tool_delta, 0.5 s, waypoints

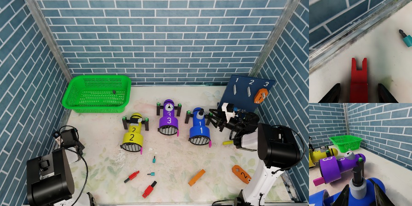R 276 743 527, -83 1 56, 56 2 83, 40. L -435 871 394, -51 76 41, 62 -1 79, 56. Camera 886, 0 78 63, 100 0 0

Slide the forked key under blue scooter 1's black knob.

R499494504505502497501 L500500500500500500500
